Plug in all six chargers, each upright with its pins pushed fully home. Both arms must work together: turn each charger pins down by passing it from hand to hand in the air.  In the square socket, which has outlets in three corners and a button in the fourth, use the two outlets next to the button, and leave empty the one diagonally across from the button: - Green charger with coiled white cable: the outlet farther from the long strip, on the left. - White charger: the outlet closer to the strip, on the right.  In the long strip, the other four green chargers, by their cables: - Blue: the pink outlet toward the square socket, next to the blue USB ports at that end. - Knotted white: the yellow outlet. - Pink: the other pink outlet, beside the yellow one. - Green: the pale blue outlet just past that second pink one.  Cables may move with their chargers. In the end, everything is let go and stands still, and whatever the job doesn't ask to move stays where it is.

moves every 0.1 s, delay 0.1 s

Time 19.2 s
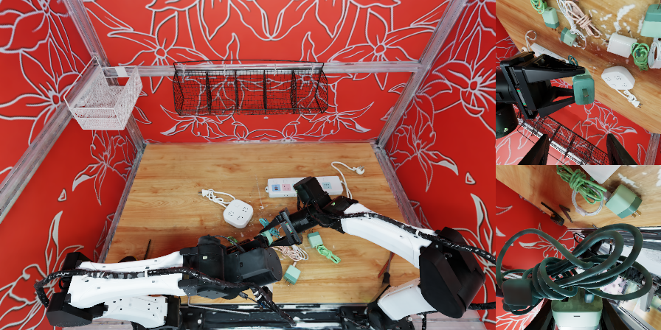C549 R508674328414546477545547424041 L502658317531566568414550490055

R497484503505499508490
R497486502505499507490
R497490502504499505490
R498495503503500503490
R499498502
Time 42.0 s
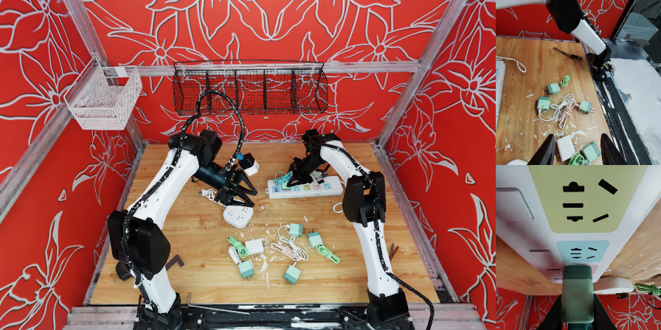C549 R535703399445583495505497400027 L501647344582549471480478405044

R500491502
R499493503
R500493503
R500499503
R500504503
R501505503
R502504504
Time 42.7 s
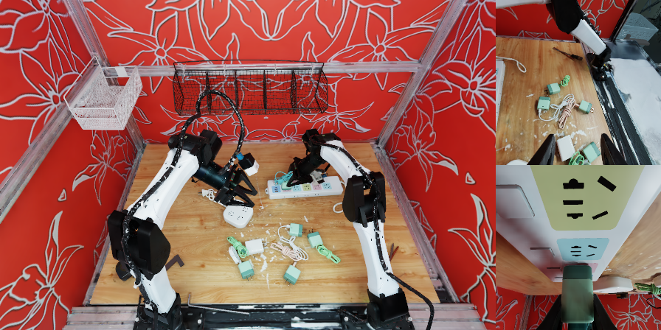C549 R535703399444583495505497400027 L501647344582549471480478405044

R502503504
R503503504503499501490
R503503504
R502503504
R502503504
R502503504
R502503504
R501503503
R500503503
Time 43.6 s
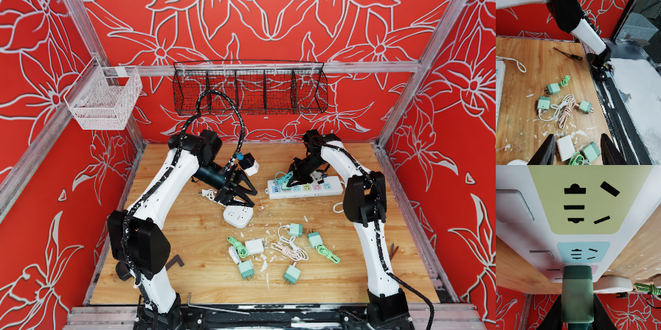C549 R535703399444582495506498400027 L501647344582549471480478405044

R500502503
R501502503
R501502503
R501502503
R500502502
R500502502
R500502502
R501502502
R501502502
R501502502
R500502501
R500502501
R500502501
R501502501
R501500501500500499540 L505506501501501503500
R500499500500500499540 L509512502501502506500
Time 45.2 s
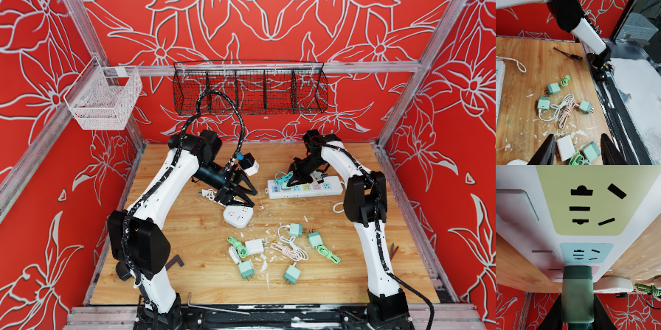C549 R535703399443582496507500400030 L501647344582549471480478405044

R500499499499500499532 L521528505501504514500
R501499494496501500500 L532542508501505522500
R503497492495501500500 L543560512502506529506
R505495491495500500500 L546571516504505534506
R509489490495500500500 L546575519508502536507
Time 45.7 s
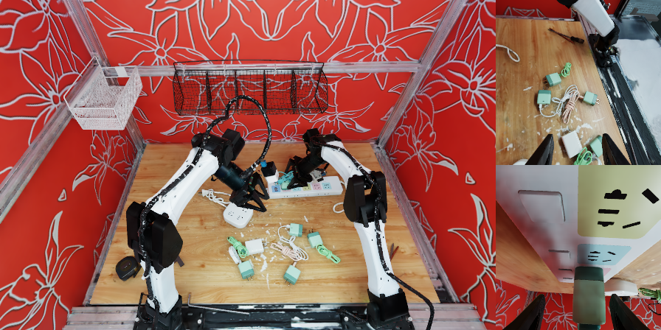C549 R535703401444583500507504400065 L512658345568565467475478405048

R515484491494500500500 L544575520512501536500
R522477491494501500500 L542574521516499534505
R526473491494501500500 L542573522519499533500
R527477486492501500500 L538569521520498530500
R526477484491500500500 L535565520521497527500
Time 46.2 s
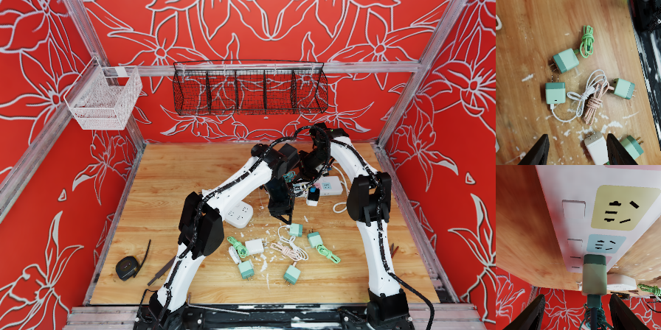C549 R541696404443582503506508400065 L533684350535591477475485404055

R520482482490499500500 L522551515517496522500
R515488482490499500500 L512538513513496517500
R508498479488499500500 L501523509508496512500
R504504479487500500500 L496514505504496508500
R502505481489500501500 L494511502501496506500
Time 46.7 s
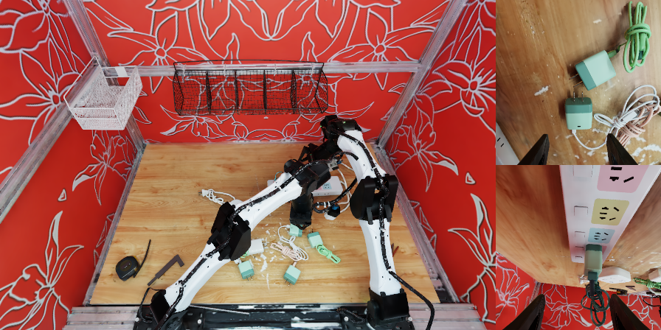C549 R548689404444583503507509401065 L543698354517598495476499403055

R501504484490500501500 L496511500500497505500
R501503485491500501500 L497511500500498504500
R501501486492501501500 L498510499500498504500
R501501487492501501500 L498510499499498503500
R500501489493501501500 L498510499499499503500
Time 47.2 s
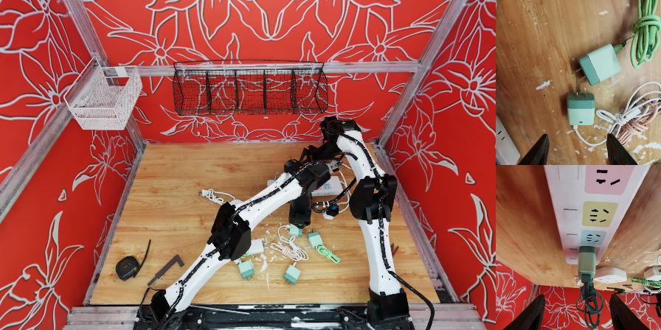C549 R548690402444583500507505400065 L542698354514599497479500402055

R500500491495501501500 L499506500
R499500495497501501500 L500503499
hold
L500497499
L500497500
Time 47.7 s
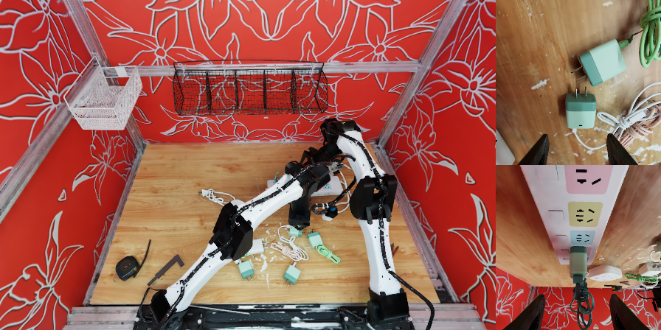C549 R548690400444583496507500400065 L542701354512599496480498402055

L500497500
R500498501 L500497500
R500497501 L501497500
R500496502 L501497500
R500496502 L501497500
R500497501 L501498500
R500497501 L502502500500500499505
R500497501 L503506499500501499505
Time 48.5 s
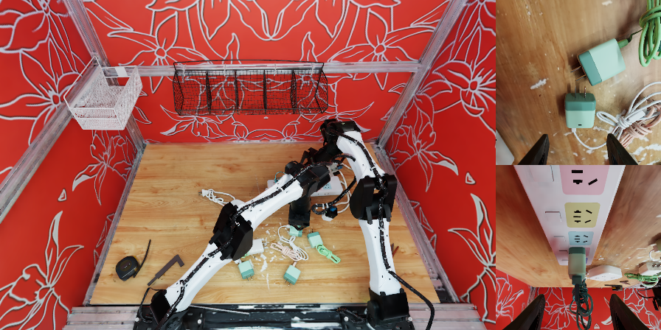C549 R548691400444582495506499400066 L541701354511599496480498402057

R500497501 L505515497500501499505
R500497501 L507523496
R500497501 L509524495
R500497501 L512518497503501496500
R500497501 L512515499503501495500
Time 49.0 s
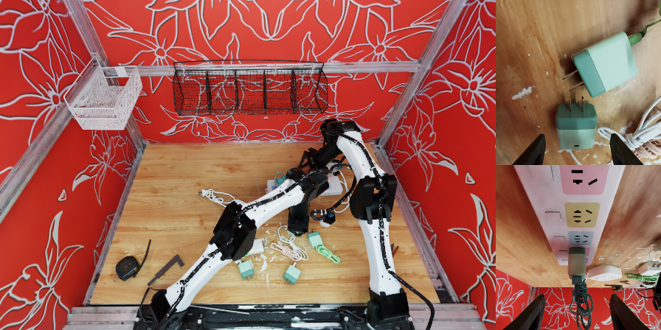C549 R548691400444582495506499400066 L541711353508599493479495402062

R500497501 L511509501503500495500
R500498501 L511500504504500494500
R500498501 L509497502503500495500
L506495500502500496500
L505492500502500497500
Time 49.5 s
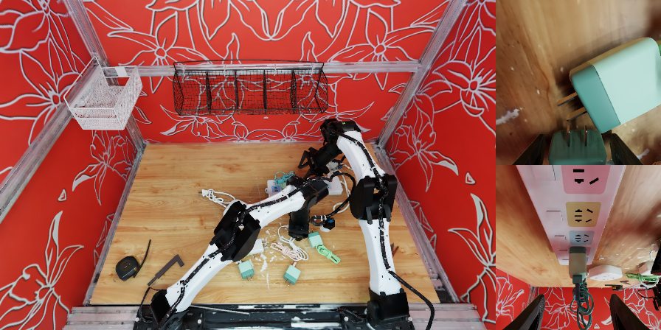C549 R548690400444582496506499400066 L543718353510599494478497402062

L504492499502500497500
L503491498
L503492498
L503491498
L503492499
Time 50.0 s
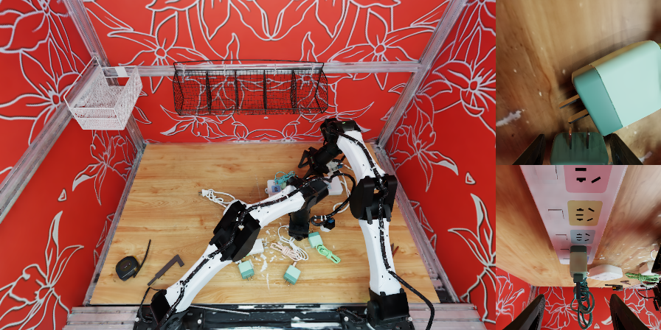C549 R548690400444582496506500400066 L543718353511599495478498402062

L502493499
L501496500
hold
hold
hold
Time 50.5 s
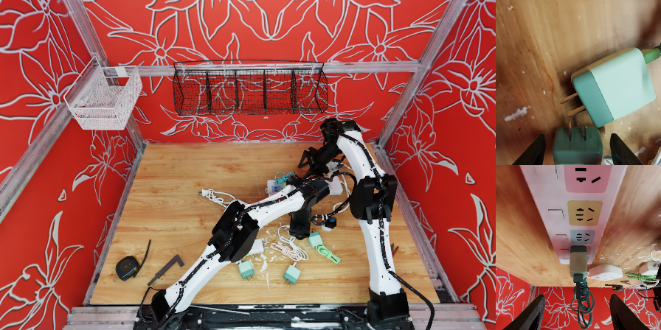C549 R548690400444582496506500400066 L544715353513599497478499402062

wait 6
L500501500499500500460
L500501500499500500460
L500501500500500500460
L500501500500500500460
L500501500500500500460
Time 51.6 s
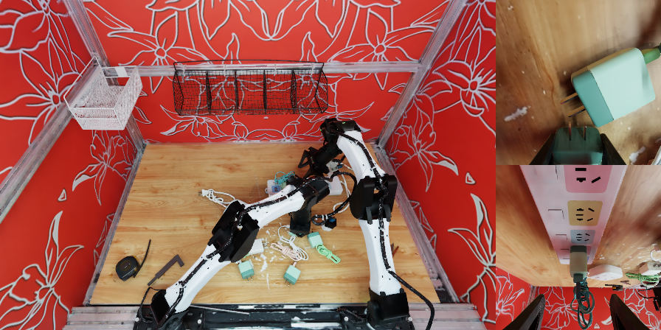C549 R548690400444582496506500400066 L544715353513599496478499402041

L500501500500500500460
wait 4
L500496499
L499491499
L498479500498497500490
L496467500497493500490
R500497496502496500500 L491463499494483499490
R500493493505492499500 L483469495490474500490
R499485483511483498500 L470477493484463501490
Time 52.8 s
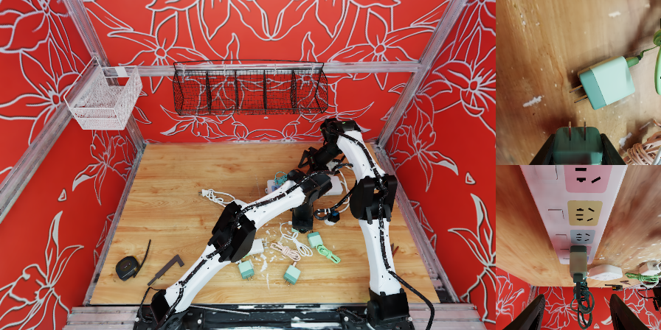C549 R548690400444582496507500400066 L545708353514599496486498401041

R498477474517475497500 L466474495483454499490
R496470469524466497500 L467470497482449497490
R493467470530459497500 L472468498483448496490
R488471470532455496496 L477471499483447496490
R486478470532453495500 L478474497481448497490
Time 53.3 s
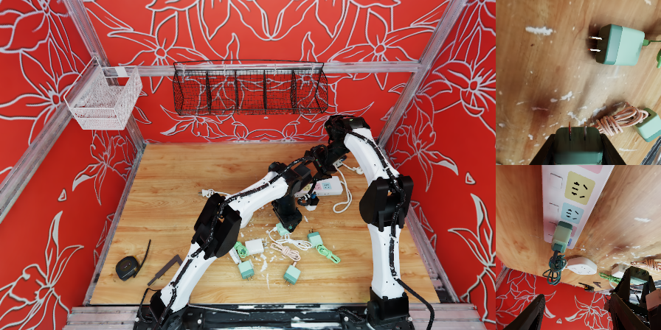C549 R548678389446584497537520410065 L530702351517597484540478411041

R486483472531451495500 L477476496480448498490
R485485475532451495500 L476476497479448498490
R483489478532450495500 L476476497478448498490
R482491478531450494500 L476475497477448498490
R478493482532450494495 L477475497476448499490
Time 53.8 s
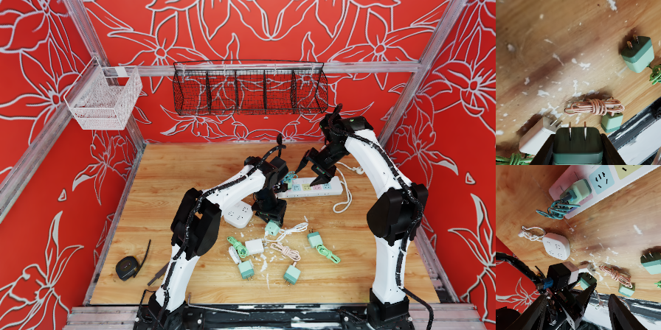C549 R542669377450587498578544456063 L518696350529593476584463461041

R477495484532450495495 L477476496475449499490
R476498486532450495495 L477476495474450499490
R474498488533449495500 L476476494473450499490
R473500491533449495500 L476476495471451499490
R471500492533449495500 L476476495470452499490
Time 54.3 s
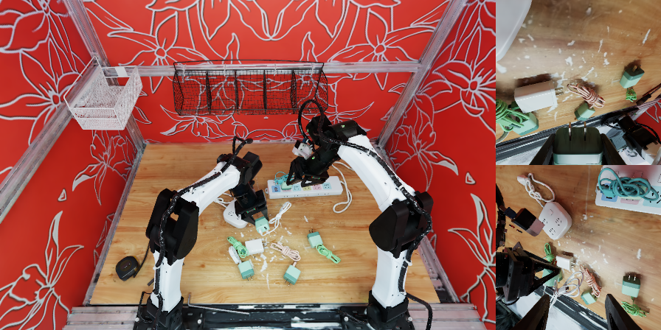C549 R533665368455589500587544524056 L506690349543586473589464529041

R470501494533450495500 L476477495468452498490
R470502494533450495500 L475478493467453498490
R469502494533450495495 L475477492465454497490
R469502495533450495495 L475476493464454497490
R468501495533450495500 L475476492462455496490
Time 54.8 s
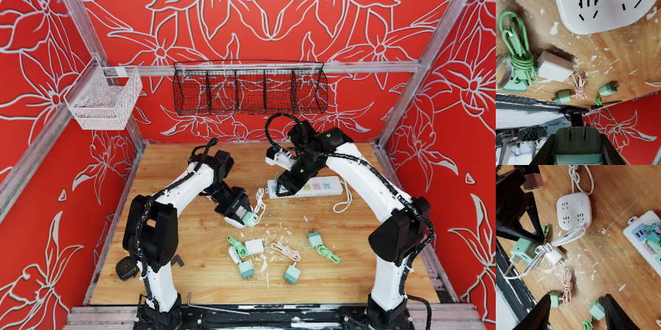C549 R523664363458590504554521581053 L494684349559577476554485583041

R468501495533451495500 L475477490461456495490
R468500494533451495500 L477477488461459495490
R468499494534451495500 L479478488462462494490
R468498494534451494495 L486480489468470494490
R468497493534451494495 L491484489474478494490
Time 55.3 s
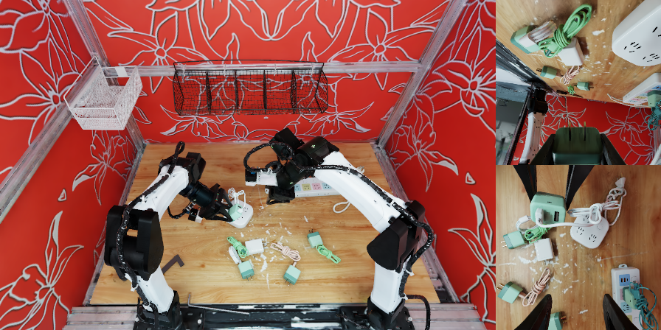C549 R511664358458590510496488599051 L483678349571568483504519598041

R468496492534451494500 L498487490481487494490
R469495492534452494500 L501490491487492495490
R469494491534452494500 L502491491490495495490
R469492490534452494500 L502492492492497496490
R471492490533455494495 L502492492493497496490
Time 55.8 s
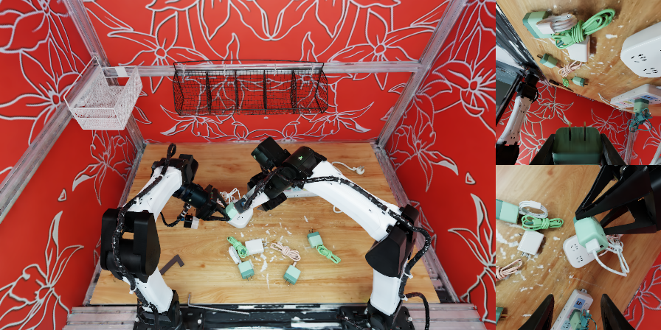C549 R500663352457589515441459570048 L481677348575565484492532594041

R473490491532458495495 L502492493494498496490
R478490496526467497500 L502493494495498496490
R482490499521475498500 L501495495496499497490
R487492502515485500500 L501497497
R490492504511491501500 L500499498
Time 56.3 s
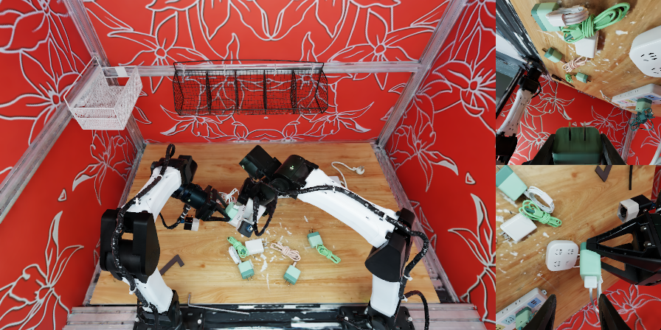C549 R494661348455587518416452525043 L481675347577561483491538592041

R491494504508495502500
R492494504506497502500
R492494504505498502500
R492494503505499503500
R492495503504499503500
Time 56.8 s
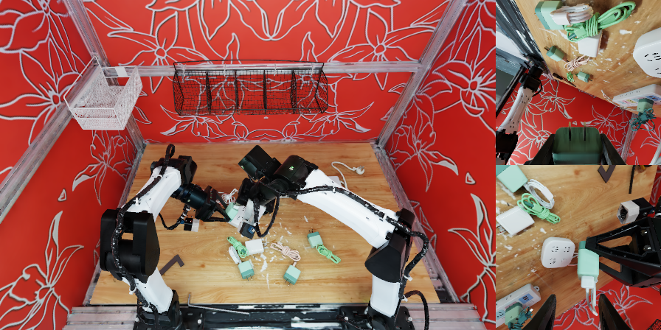C549 R493661348454587520415451518043 L482674346578560482491539592041

R494497502503499502500
R498499501
hold
hold
hold
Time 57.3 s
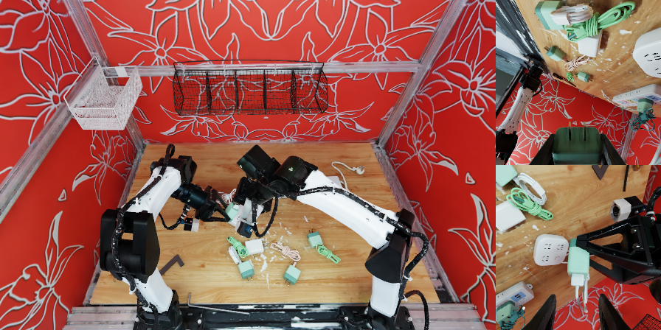C549 R491659349452585523416448515043 L482674346578560482491539592041

R501502499
R501502499
R501502499
R501502499
R501503499
R501502499
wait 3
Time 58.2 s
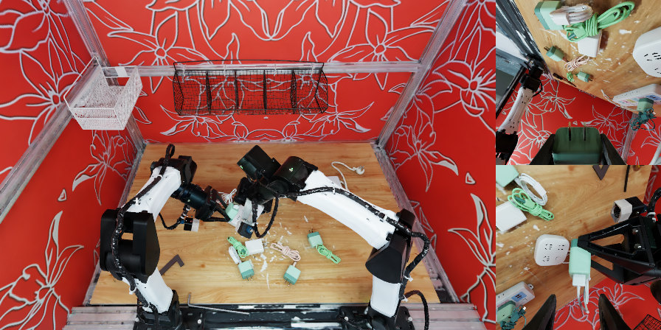C549 R491660349452585522416449515043 L482674346578560482491539592041

R498503500499500501500
R496505501498500502500
R492511502498501504500
R488514504497501505500
R485516505497501505500
R482515506498501506500
R482517507498501504500
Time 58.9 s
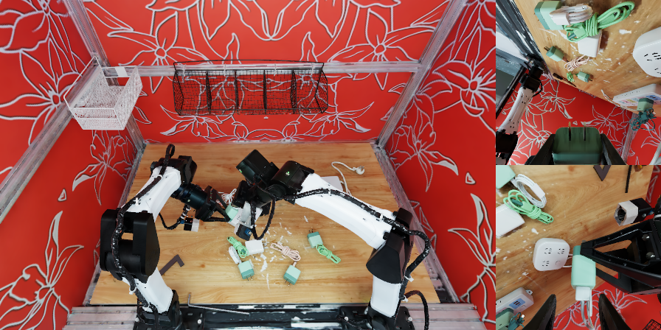C549 R490664349451584522417447516043 L482674346578560482491539592041

R483521506497501503500
R484519505497500502500
R486521504496500501500
R489520502496500500500
R491517501496500499500
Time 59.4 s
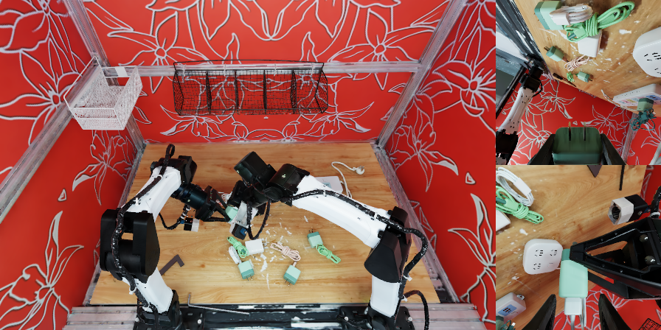C549 R486666351448582523419444515043 L482674346578560482491539592041

R493516500496500499500
R493515500496500499500
R493514500496501499500
R493514501496501499500
R494512501497501499500
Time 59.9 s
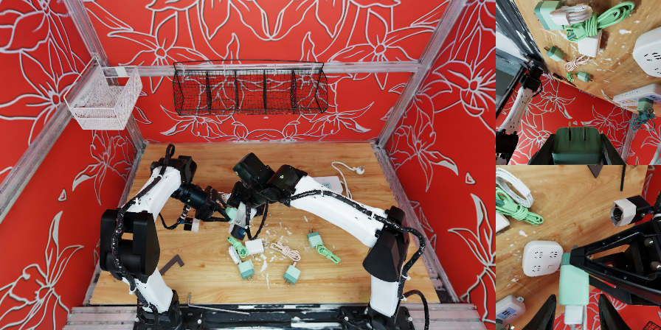C549 R485668351448583522418444516043 L482674346578560482491539592041

R496505501
R498497500
R498494500
R499495500
R499495501
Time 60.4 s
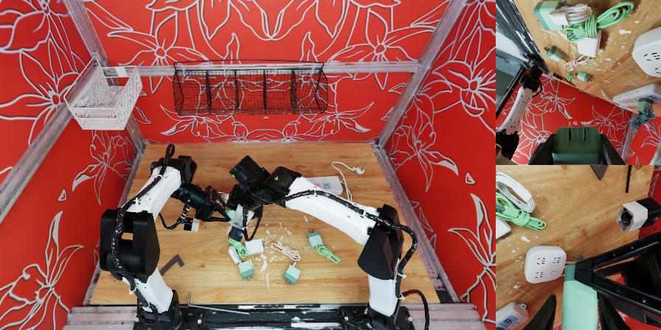C549 R484671351449584520418446518043 L481675346578561482491538592041

R500496501
R500497500
hold
hold
hold
R501500500500499500460
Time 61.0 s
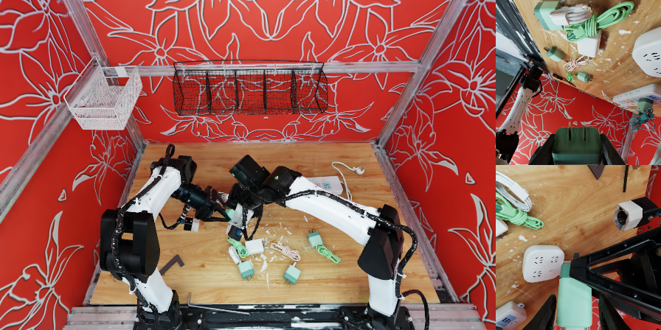C549 R484670351449583521418445518043 L481675346578561482491538592041

R501500500500500500460
R500499500500499501475
R500499500500499501475
R500499500500499501475
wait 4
L500500500500500500517
L500500500500500500517
L501500500500500500516
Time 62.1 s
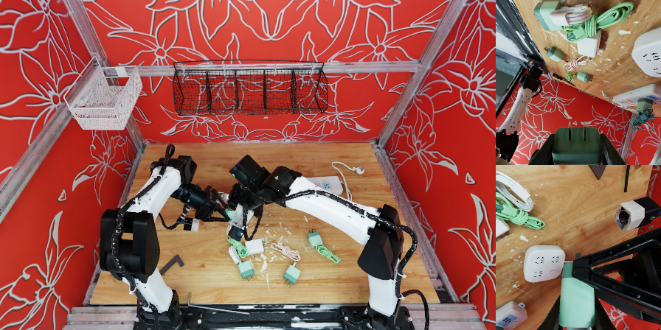C549 R484671351448583520418445518026 L481675346578561482491538592049

hold
R503500501
R503500501
R503500502 L497497501
R503499502 L492494501
R503499502 L484487503503501500500
R503499501 L477481504506502501500
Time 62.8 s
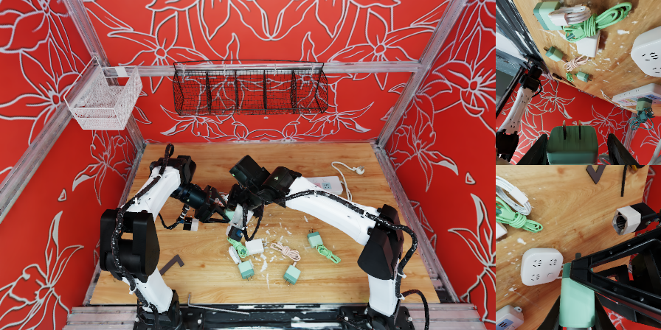C549 R483671351447583519419444517026 L480674347578561483491538592057

R506499501498505499490 L482484498512510503500
R509498501494508500490 L491490490515517505500
R519496501486518502490 L497496487511516504500
R528494501479526503490 L499497489506511503500
R537493503471535504490 L499497493503507502500
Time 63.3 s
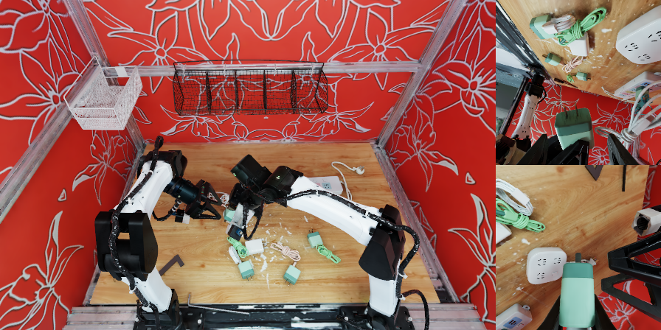C549 R486670351449584520421445526026 L475670348575564484499525597057

R541493501466540505490 L499496495502504502500
R541495499462542505490 L500496496501503501500
R540497496461543506490 L500497496
R539497496460544506490 L512504488508514504500
R537496496460545506490 L523512480514526507500
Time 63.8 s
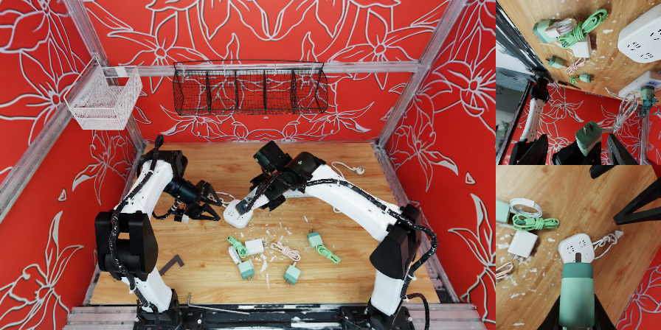C549 R502666355453587516451459577026 L475670346573566482503523597057

R536497496460546506490 L532518475522536509500
R535497497460546507490 L532522476527538509500
R533496498460546507490 L529524479532538508500
R532496499460546507490 L527524482534538508500
R531498500460546507490 L528524485535538507500
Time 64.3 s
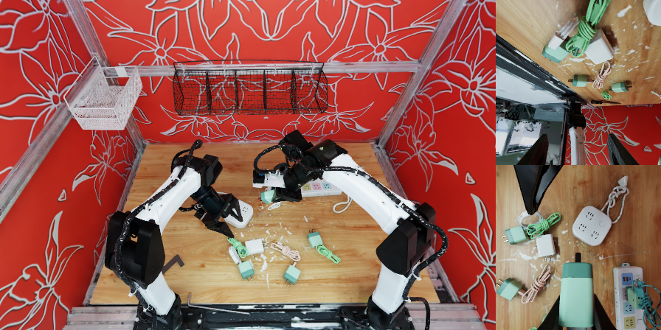C549 R518666358454589507507496600026 L489677334554578468548503588057

R528498502460546507490 L529524488536538506500
R526500504460546508490 L530525490536538506500
R525502506460546508490 L531524491537538505500
R523508509458545507490 L533523493537538504500
R522511511457545507490 L534522495537538504500
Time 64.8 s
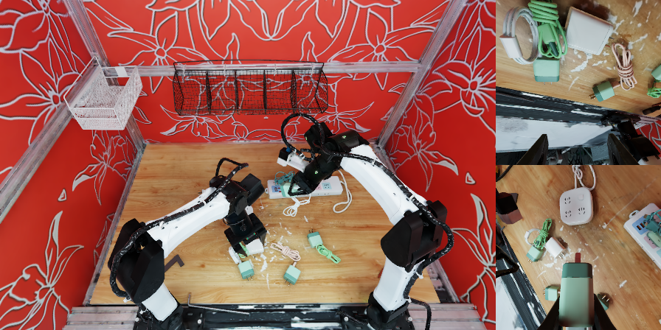C549 R532665362450587501560534573026 L502686322530593477587483546057

R520515514456544508490 L535520496537538503500
R520517514456545508490 L537520497538538503500
R519516515456544508490 L537522497537538504500
R518516517456544509490 L539524498537538504500
R517516519456544509490 L538524500535535504500
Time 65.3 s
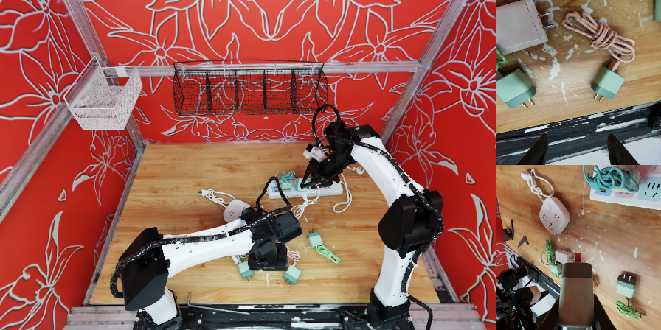C549 R544669370444582495582557509026 L514694312518598502597482486057

R517518520456543510490 L537521501534533503500
R517518521455543510490 L530514506528525501500
R516519522455543511490 L524509509522519499500
R516520522454542511490 L516504513516510498500
R515520522454542512490 L511502513511504497500
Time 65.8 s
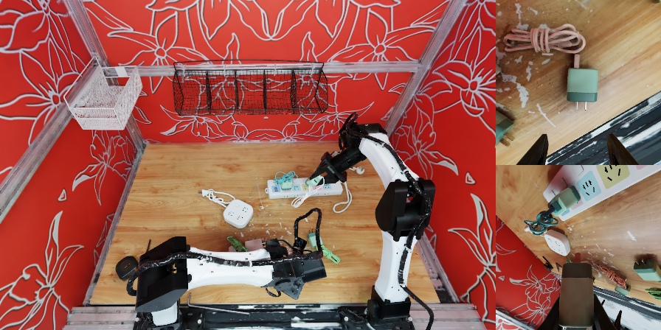C549 R554676380435575494564551442026 L524700307517596523584498446057

R514521523454541512490 L508502512508501497500
R514521524454541513490 L507502510506500497500
R509521523459536509490 L506503509505500498500
R504522521464531506490 L505503509505499498500
R494522517474523498490 L505502507504499498500
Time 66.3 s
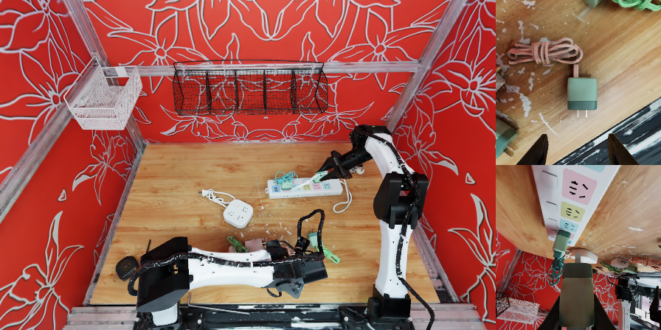C549 R562684392427569497522520405026 L526701309519594527583500444057

R488523515481516492490 L504501506503499498500
R484525513488510487490 L503499504
R482528512491506484490 L502500502
R486528507491505486490
R493527505492504489490
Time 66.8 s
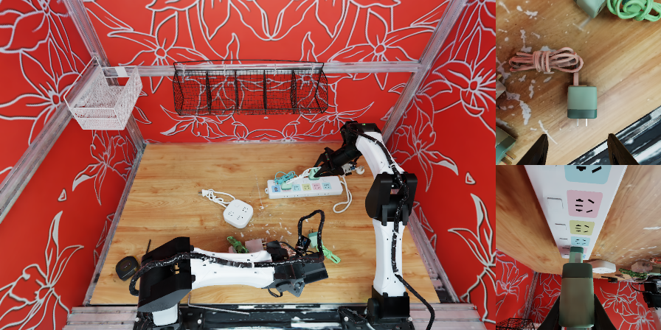C549 R558688399436577500508507401026 L527701310520593531583500444057

R499523502492504493490
R501519500493503496490
R500517498493502498490
R498515497494501500490
R497515497494500500490
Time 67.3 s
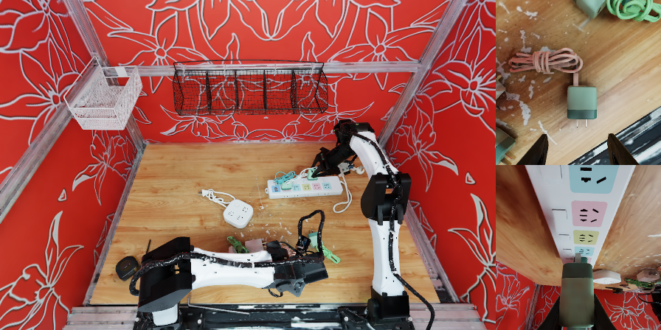C549 R558691400443582501505505400026 L527701310520593531583500444057

R497515497494500501490
R497513496494500501490
R497509495495500501490
R497501496
R497497497
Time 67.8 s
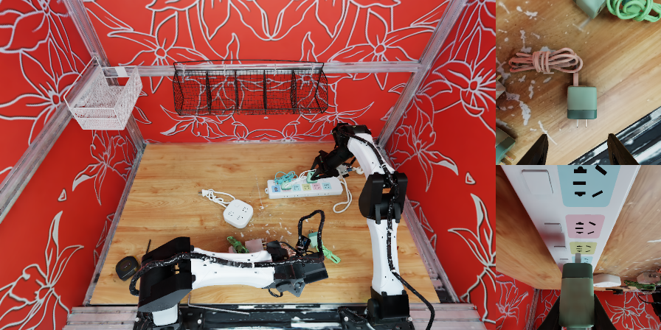C549 R558695400443582498505500400026 L527701310520593531583500444057

R498497498
R499498499
R499498500
hold
hold
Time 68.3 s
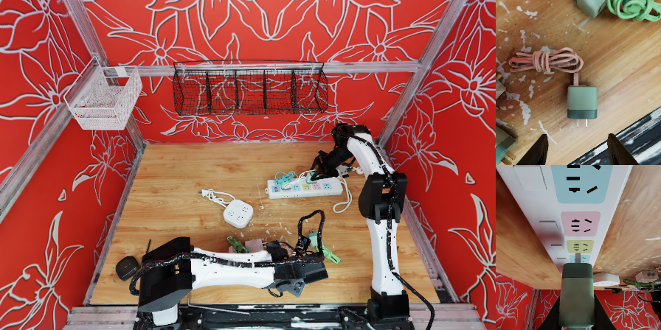C549 R557695400443582497505499400026 L527701310520593531583501444057

hold
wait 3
R500501501
R499503500
R498506501
R496509501501500499490
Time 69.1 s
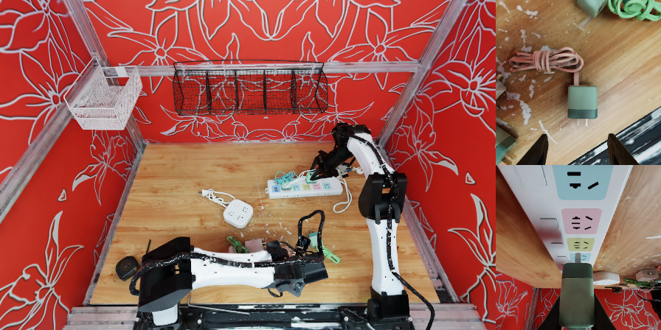C549 R557694400442582497505500400026 L527701310520593531583501444057

R495511500
R495512499
R496506501
R498504502
R499504502
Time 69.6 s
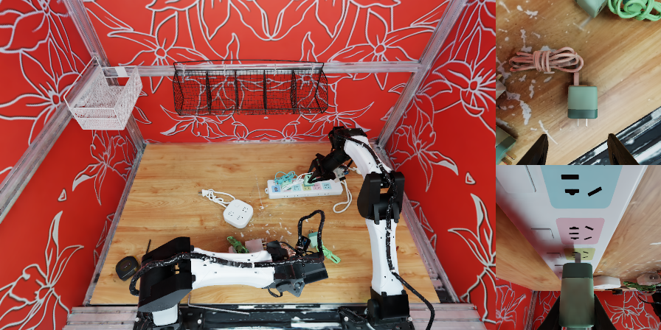C549 R556699400443582496505499400026 L527701310520593531583501444057

R499504500
R499503500
R500503500
R500503500
R500503499
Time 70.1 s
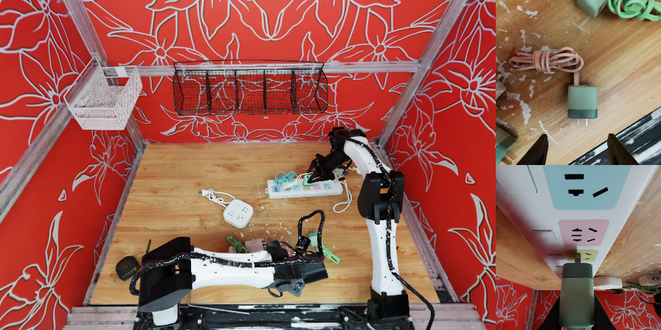C549 R555699400442581497505499400026 L527701310520593531583501444057

R500503500
R500503500
R500503500
R500503500
R501503500
R501502500
